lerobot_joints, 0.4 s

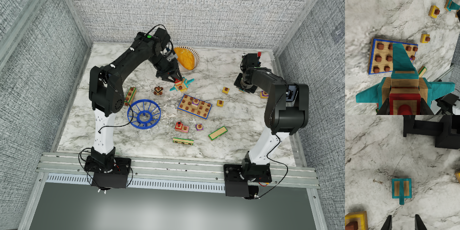R joints 2 105 69 -29 14 27, 425 -326 71, 42 -23 -88, -46 -89 1, 24. L joints -25 120 113 -68 36 -26, 369 18 173, -8 -61 -79, -4 -79 62, 31. Camera -173 11 865, 46 3 -89, 6 -100 0
{"right_j1.pos": 2.1, "right_j2.pos": 105.2, "right_j3.pos": 69.0, "right_j4.pos": -28.5, "right_j5.pos": 13.9, "right_j6.pos": 26.9, "right_grip.pos": 26, "left_j1.pos": -25.1, "left_j2.pos": 120.4, "left_j3.pos": 112.6, "left_j4.pos": -67.9, "left_j5.pos": 36.1, "left_j6.pos": -26.2, "left_grip.pos": 33}

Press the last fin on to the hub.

{"right_j1.pos": 0.4, "right_j2.pos": 111.8, "right_j3.pos": 69.3, "right_j4.pos": -20.3, "right_j5.pos": 12.5, "right_j6.pos": 24.5, "right_grip.pos": 26, "left_j1.pos": -25.1, "left_j2.pos": 120.4, "left_j3.pos": 112.6, "left_j4.pos": -67.9, "left_j5.pos": 36.0, "left_j6.pos": -26.2, "left_grip.pos": 0}
